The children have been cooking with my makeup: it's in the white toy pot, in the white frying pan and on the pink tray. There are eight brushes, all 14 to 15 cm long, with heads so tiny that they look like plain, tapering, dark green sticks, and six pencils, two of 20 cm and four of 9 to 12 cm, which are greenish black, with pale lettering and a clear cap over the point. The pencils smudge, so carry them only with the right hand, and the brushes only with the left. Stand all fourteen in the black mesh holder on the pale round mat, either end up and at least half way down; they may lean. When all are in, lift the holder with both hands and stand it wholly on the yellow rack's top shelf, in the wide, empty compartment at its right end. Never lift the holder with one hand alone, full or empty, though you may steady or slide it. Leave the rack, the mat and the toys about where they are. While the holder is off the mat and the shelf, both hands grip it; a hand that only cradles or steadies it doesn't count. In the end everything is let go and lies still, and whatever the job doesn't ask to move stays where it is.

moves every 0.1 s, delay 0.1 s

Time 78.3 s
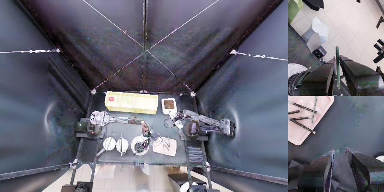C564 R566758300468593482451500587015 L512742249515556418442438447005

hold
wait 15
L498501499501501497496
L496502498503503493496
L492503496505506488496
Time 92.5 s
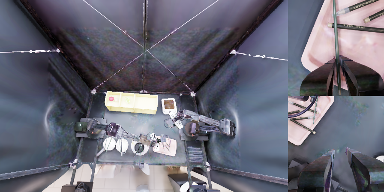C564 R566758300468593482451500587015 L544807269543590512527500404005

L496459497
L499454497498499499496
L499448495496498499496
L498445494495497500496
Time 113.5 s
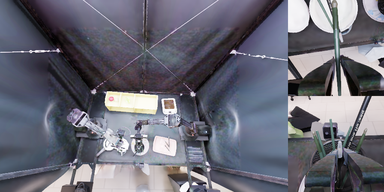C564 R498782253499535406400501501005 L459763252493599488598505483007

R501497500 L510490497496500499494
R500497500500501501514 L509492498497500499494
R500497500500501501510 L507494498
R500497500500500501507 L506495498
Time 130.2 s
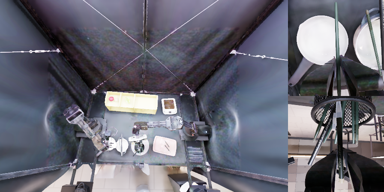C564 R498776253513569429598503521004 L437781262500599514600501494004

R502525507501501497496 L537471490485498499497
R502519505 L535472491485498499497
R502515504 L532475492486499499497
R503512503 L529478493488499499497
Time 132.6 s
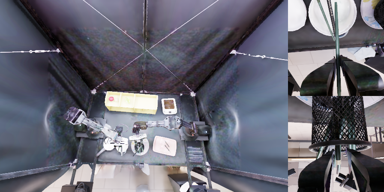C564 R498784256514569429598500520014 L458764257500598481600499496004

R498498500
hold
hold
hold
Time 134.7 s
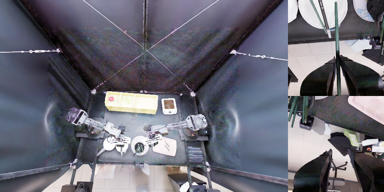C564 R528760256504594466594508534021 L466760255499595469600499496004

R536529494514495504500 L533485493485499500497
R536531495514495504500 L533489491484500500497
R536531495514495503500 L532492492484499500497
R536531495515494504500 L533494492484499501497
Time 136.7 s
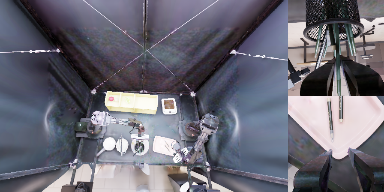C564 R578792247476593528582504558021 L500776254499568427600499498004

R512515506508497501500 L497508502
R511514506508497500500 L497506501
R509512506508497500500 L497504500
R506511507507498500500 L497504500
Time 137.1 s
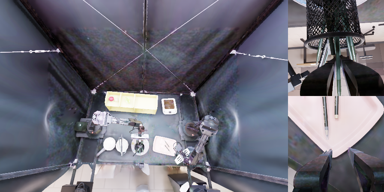C564 R581794246474592531581502559022 L500779255499568427600499498004

R504509507506498500500 L497504501
R503508507505498500500 L497504501
R503508507505498500500 L497501500
R503508507505498500500 L497499500
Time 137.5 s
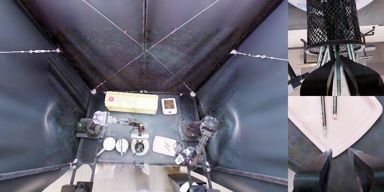C564 R582795247474591533580501560022 L500782255499568427600499498004

R503506506504499500500 L497498499499500500514
R502504504 L497498499499500500509
R500502502 L497498499499500501506
L497498499
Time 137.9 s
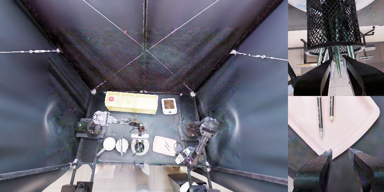C564 R582796248474590535580500560022 L500782255499568427600499498013

L498498499
L498498499
L499498499
L500497499
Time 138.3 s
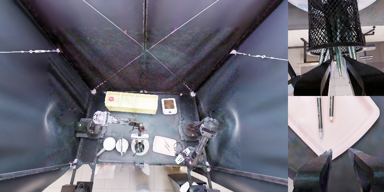C564 R582797248474590536580499561022 L499782255499568427600500498013

L500498500
L500498500
L500498500
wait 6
R494502500 L500494504
R488504501 L501487509
R477507502 L498480512500504499500
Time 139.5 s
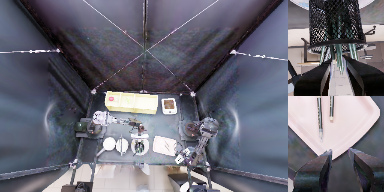C564 R581797248473589536579499561022 L499780256498568426600501498013

R469509502 L498474514500507497500
R470508499 L495474509500514495500
R475505498 L492477505501519493500
R485502497 L490482502501522492500
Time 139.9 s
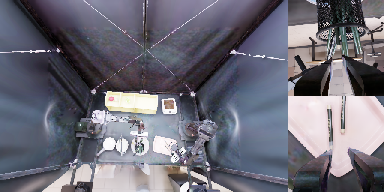C564 R573801250474589537580498560022 L496773259492568427599498487013

R491499496 L489486500501523492500
R495498496 L489490499501524493500
R496498496 L488493498501524493500
R496498496 L488494497501524494500
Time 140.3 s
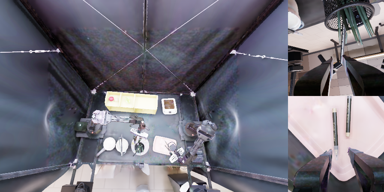C564 R571801250474589537580498560022 L492767261479570432591489461013

R496498496 L488495498501523494500
R497498498 L488495498500524494500
R498499499 L488495498501524493500
L489495498501523493500
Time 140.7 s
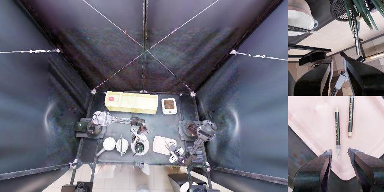C564 R571801249474589536580499560022 L487765261467573440576483437013

L489494498501523493500
L489495499501523494500
L489496498501524494500
L489500498501524494500
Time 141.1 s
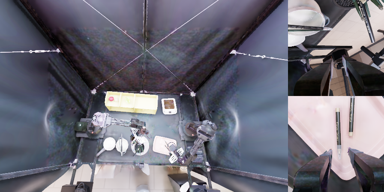C564 R570801249474589536580499560022 L482762261458576451554478419013

L488504498501524494500
L489507498501523493500
L489506499501523493500
L488506499501523493500
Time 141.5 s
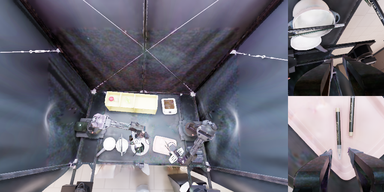C564 R570801249474590536580499561022 L477763261452580465527475407013

L487505500501523493500
L486505499501523493500
L486505500501523493500
L486505499501523493500
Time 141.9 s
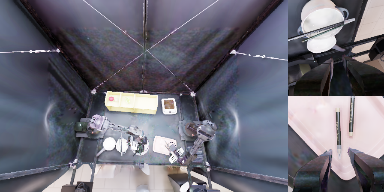C564 R570801249474590536580499561022 L472765261451585481495475403013

L487506499502524493500
L487506500502524493500
L487506500501523493500
L487506500501523493500
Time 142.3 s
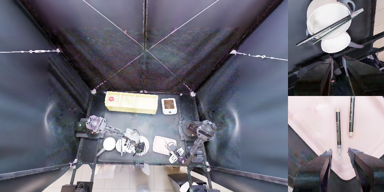C564 R570801249474590536580499561022 L467767262454589495466478409013

L488506500501523493500
L488506499501523493500
L488507499501523493500
L488507499501523493500
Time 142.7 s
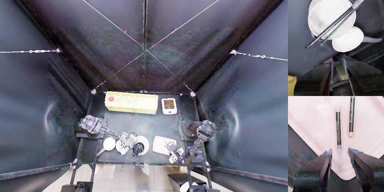C564 R570801249474589536580499561022 L463768262461592505444481419013

L488507500502524493500
L489508500502524493500
L489508499501524493500
L489512500501523493500
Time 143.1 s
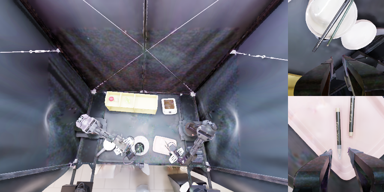C564 R570801249474589536580499561022 L458770262472595516422488438013

L489514500502523493500
L490523499502521494500
L492528499501517495500
L494529499501514496500
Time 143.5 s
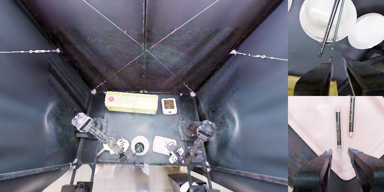C564 R570801249474589536580499561022 L454776263486596523408496462013

L496524499501511497500
L498516499501508498500
L499514498501506499500
L499513499501506499500
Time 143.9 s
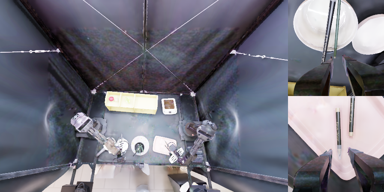C564 R570801249474589536580499561022 L453782263491597524405498469013

L498514499501506500500
L498513498501505500500
L498512498501505500500
L499513498501505500500
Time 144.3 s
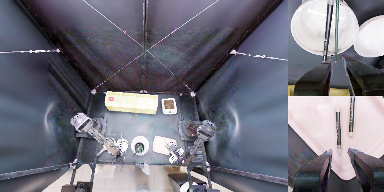C564 R570801249474589536580499561022 L452785263493597524404500473013

L499513499501505500500
L499511499502504500500
L499508499502503500500
L499507499
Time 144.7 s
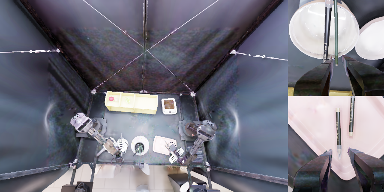C564 R570801249474589536580499561022 L452787263495597524403501476013

L499506499
L499506499
L500505499
L500505499
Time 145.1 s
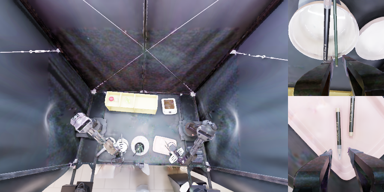C564 R570801249474589536580499561022 L452788263495597524403501478013

L500503500
hold
hold
hold
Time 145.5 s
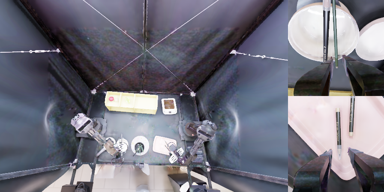C564 R570801249474589536580499561022 L452789263495597525402501478013

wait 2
R500503500
R500506500
R501506501
R500508501
R501509502
R501509503
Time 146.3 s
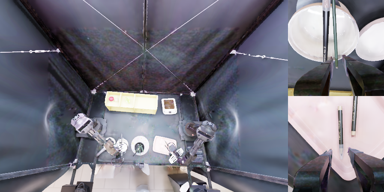C564 R570803248473590535579500561022 L452789263495597525402501478013

R502509504
R502510504501500499500
R502509504
R502510505
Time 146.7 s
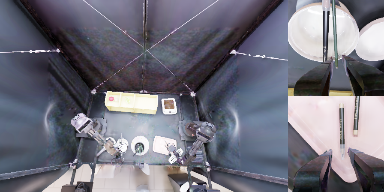C564 R570805248473590535579500562022 L452789263495597525402501478013

R501511505
R501509504
R502508504
R502507505
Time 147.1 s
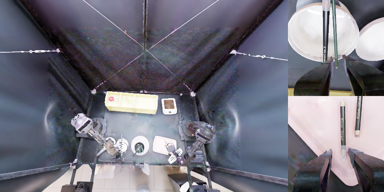C564 R570807248473590535579500562022 L452789263495597525402501478013

R502507505
R502507504
R503506503
R500500500
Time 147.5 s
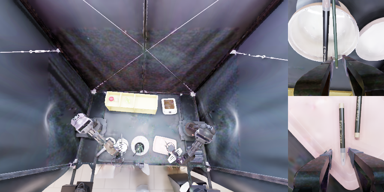C564 R569808248473590536579499561022 L452789263495597525402501478013

R500500500
hold
hold
R501501499499500500478 L500503500501500496500
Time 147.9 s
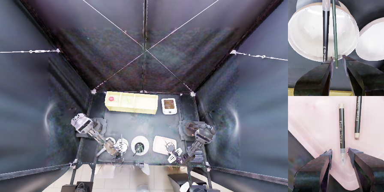C564 R569808249473590536579499561022 L452789263495597525402501478013

R501501499499500500478 L501506499501500492500
R501500500500500500491 L500508500502500490500
L500508500502500489500
R501494500 L500504500501500493500
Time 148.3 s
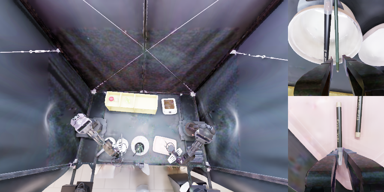C564 R569808248473590535579499561004 L452792263504596528403511478013

R501488499 L500500500500500496500
R498475498498501500496
R494464496496501500496 L500497501
R494471498496501500496
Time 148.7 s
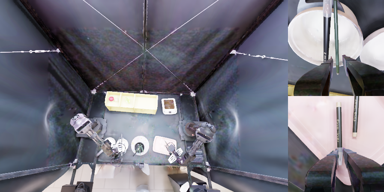C564 R569802248474590535579499561004 L452793263507596529403514478013

R486473499493504499496 L500498500
R478472500490506497496
R474470500488507497496
R473470500487507497496
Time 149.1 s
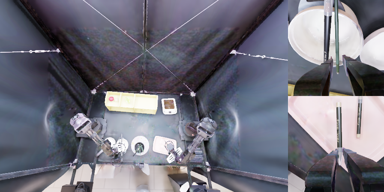C564 R564794248478593529582501558004 L452792263508596528404514478013

R472469498487507497496
R473469498487507497496
R472469499486507497496
R471467498486507497496
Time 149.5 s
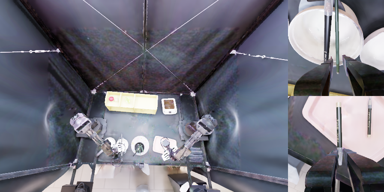C564 R555784248485598516586505550004 L452792263508596528404514478013

R472468498486507497496
R471468499486507497496
R470467499486507497496
R471469499487507497496
